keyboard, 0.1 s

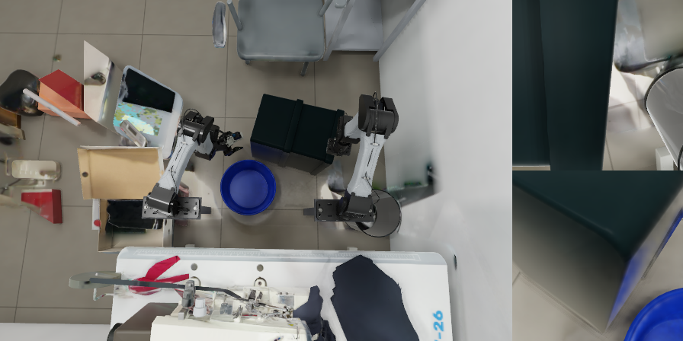R -87 1322 359, 76 60 26, 34 -1 -94, 60. L 376 1238 290, 11 99 -4, 97 -11 -21, 0. Camera 1705, 0 99 16, 100 0 0

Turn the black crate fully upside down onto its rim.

L> s1
